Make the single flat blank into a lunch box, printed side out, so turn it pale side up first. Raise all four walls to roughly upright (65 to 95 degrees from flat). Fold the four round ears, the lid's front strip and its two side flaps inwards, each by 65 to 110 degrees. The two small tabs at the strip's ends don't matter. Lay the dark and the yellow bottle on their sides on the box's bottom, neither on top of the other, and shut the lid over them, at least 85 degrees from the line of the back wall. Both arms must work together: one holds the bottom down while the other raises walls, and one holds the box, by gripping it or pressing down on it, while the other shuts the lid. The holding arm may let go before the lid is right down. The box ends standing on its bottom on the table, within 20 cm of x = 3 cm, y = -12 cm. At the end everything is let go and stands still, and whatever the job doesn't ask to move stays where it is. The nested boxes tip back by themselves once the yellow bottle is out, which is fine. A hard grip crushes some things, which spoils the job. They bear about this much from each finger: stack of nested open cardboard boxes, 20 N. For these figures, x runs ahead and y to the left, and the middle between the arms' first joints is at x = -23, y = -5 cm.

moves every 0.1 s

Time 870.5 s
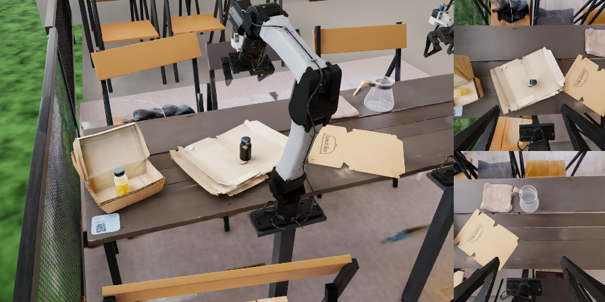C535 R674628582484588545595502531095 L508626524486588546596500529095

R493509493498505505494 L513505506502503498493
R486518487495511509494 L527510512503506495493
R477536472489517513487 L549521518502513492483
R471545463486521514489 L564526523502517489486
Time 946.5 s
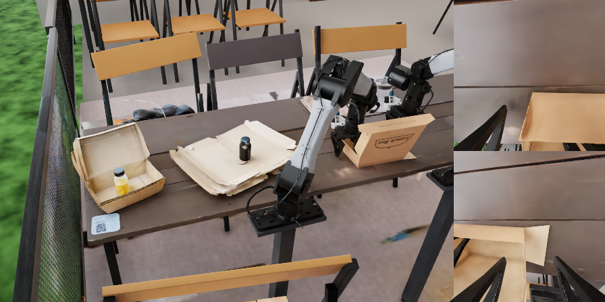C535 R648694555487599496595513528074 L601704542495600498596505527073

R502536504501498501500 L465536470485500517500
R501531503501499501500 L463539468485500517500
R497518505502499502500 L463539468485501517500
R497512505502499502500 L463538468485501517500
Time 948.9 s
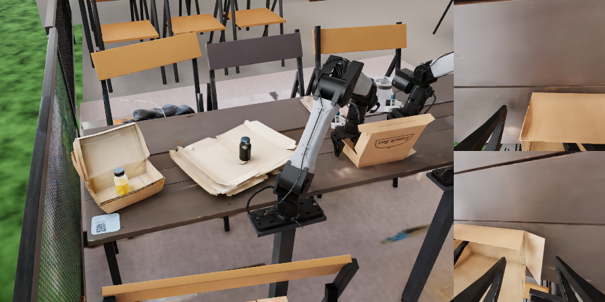C535 R649696556477597493593524526075 L601704542495600498596505527073

R503507502497495521500 L466535471486501516500
R496512501497496520500 L466535471486501516500
R489512497496498516500 L466535471486501516500
R485509494496499512500 L466535471486500516500
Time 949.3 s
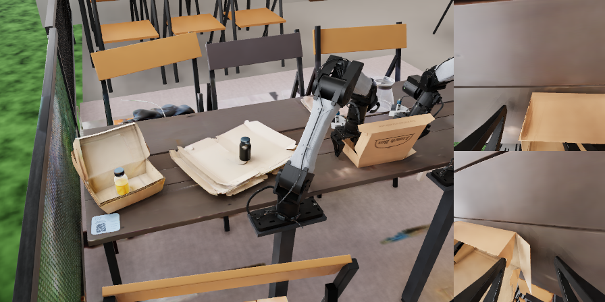C535 R651701555464593488589538524075 L601704542495600498596505527073

R481500494498500508500 L466535471486500516500
R479494494499500506500 L466535471486500516500
R478486493499500504494 L466535471486501515500
R479478493499501504494 L466535471486501515500
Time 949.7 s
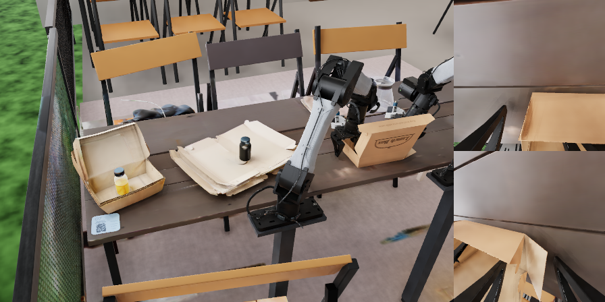C535 R647701553462592486588540524071 L601704542495600498596505527073

R479473496500501504493 L466535471486501516500
R478470498501501504500 L467535471486501516500
R480475498501501503500 L467535471486501515500
R483479497500501503500 L466535471486500516500
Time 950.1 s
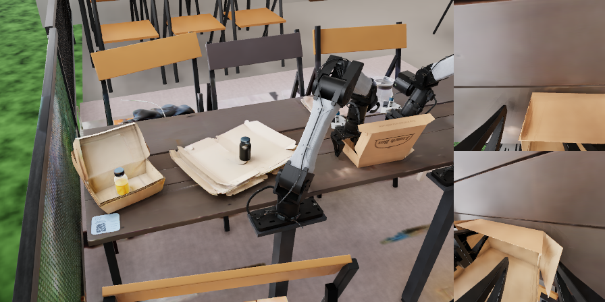C535 R641695553461591488588541525066 L601704542495600498596505527073

R488485498500500503500 L466535471486500516500
R491490499 L466535471486501516500
R493491500 L466535471486501516500
R494491500501499503500 L466535471486501516500
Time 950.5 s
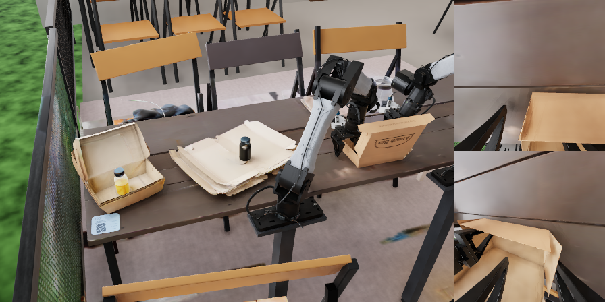C535 R639695552461591487588541524066 L601704542495600498596505527073

R495491501501499503500 L466535471486500516500
R495491501501499503500 L466535471486500516500
R495491501501499503500 L466535471486501516500
R495491501501499503500 L466535471486501516500
R495492501501499503500 L466535471486501515500
R495493501501499503500 L466535471486500516500
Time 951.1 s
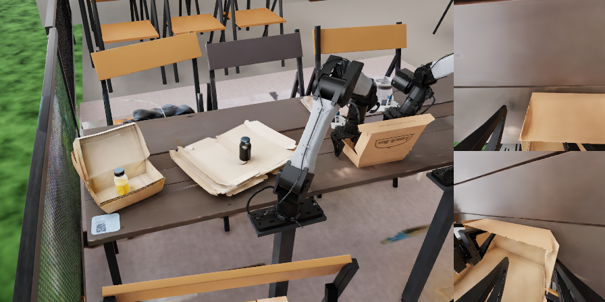C535 R639693552460591488588542524066 L601704542495600498596505527073

R497496500 L466535471486500516500
R498498500 L467534471486501515500
L466535471486501515500
L466535471486501516500
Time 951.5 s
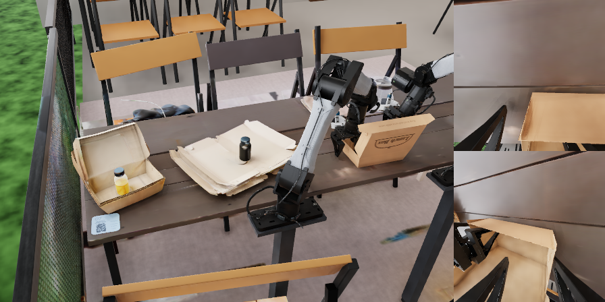C535 R638692552459590488587543525066 L601704542495600498596505527073

L467535471486501516500
L467535471486501516500
L466535471486500516500
R505497500500499500500 L484512485493500507500
R511493500500498500500 L503490499500499498500
R512488501 L496470497497500501500
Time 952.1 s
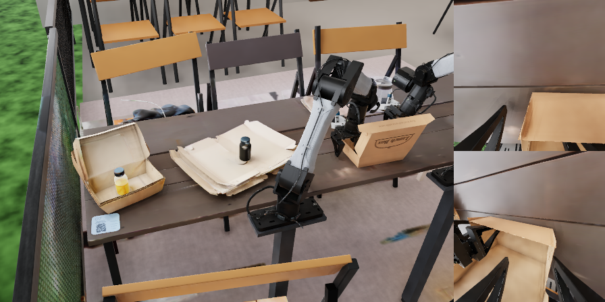C535 R639691552458590487586544526066 L602704542495600498596505527073

R512484504 L488450495495501503500
R511482505499497500500 L472434495497500504500
R512482505499496500500 L456429491499500505500
R514485505500489503506 L430441486508490513500
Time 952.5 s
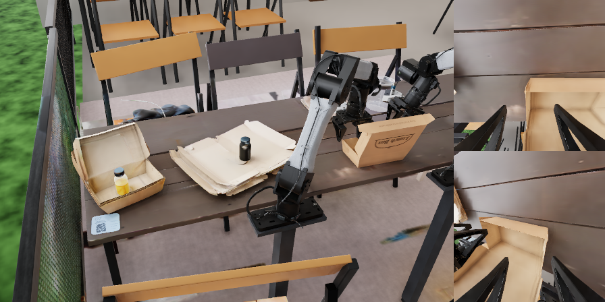C535 R641684556457590488585544529067 L599687544497600501596502529073

R514489504500482505506 L414454485516481521500
R514492506505470513506 L407472475524473529500
R512493507509460520500 L408481473530469533500
R513493509515457526500 L409485474535468533500
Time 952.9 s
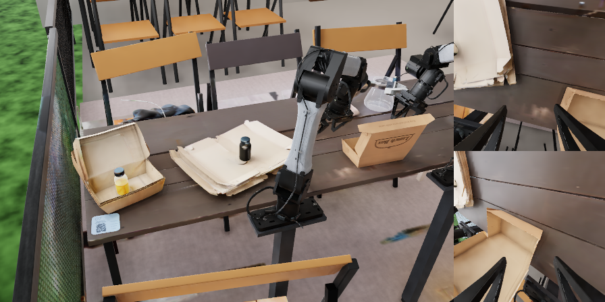C535 R646681561450585483569551552073 L574678536473595518585514551073

R512491510519456529500 L412483476539469532500
R511490511525460532506 L413482480544472530506
R510490511529462534506 L414482482547474529506
R510490511534467534500 L415489484547477528500
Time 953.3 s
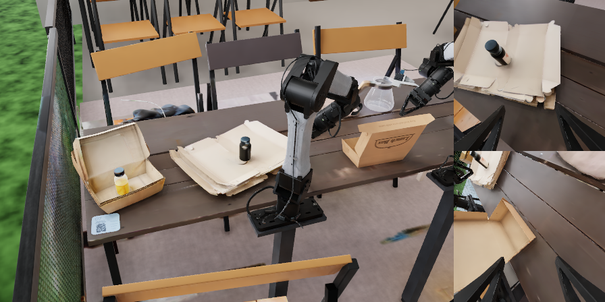C535 R651678567434573482529548583079 L550677526443573538563510577079

R510490513537471535500 L416494485546479527500
R511491513540477533500 L433507492532486523500
R511493512541482531500 L449517497519491519500
R509495508532489523500 L473509502509496513500
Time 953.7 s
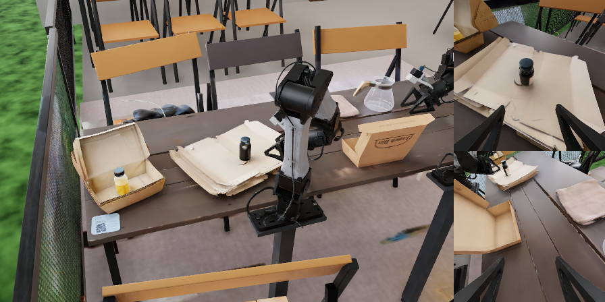C535 R656675574418556493500514599079 L531684522425550544550499586079

R507498502522494516500 L485501499503499509500
R502501497510497510500 L491493498501500507500
R500503494502499507500 L490493495499500507500
R498505493498500505500 L489493494498500508500
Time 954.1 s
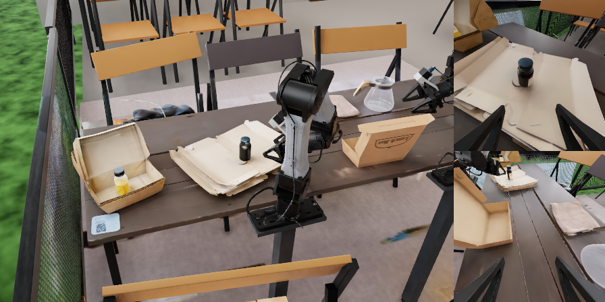C535 R658674575413550498495496600079 L531685523425548545550496587079

R499506493495501504500 L489493494498500508500
R499506493494501503500 L489493493498500508500
R499506493493501503500 L489493493498500508500
R499505493494501503500 L490494493497500507500
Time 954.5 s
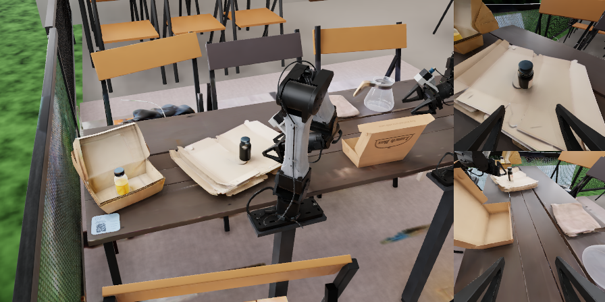C535 R658675574412548497495496600079 L530684523424546546550496586079

R500503495495501502500 L492496493497500506500
R500500496497501501500 L495498495498500504500
R500499498 L497500497
R499499498
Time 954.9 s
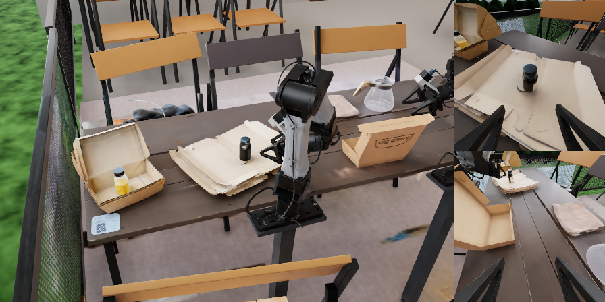C535 R658675574412547497496498600079 L528683522422543545550501586079

hold
hold
hold
L494503514501502498500
L488506528503505498500
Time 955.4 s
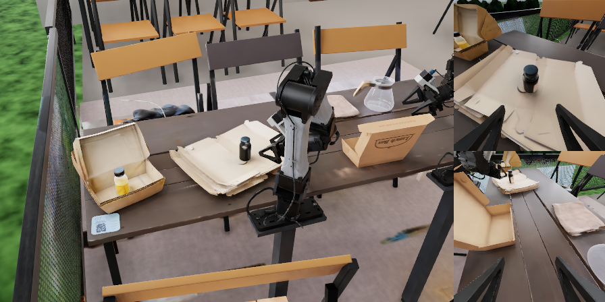C535 R658675573412547497496499600079 L526683522421543544550502587079

L479509534504506498490
L478509539505508498490
L477513538504507497493
L476515538504507497500
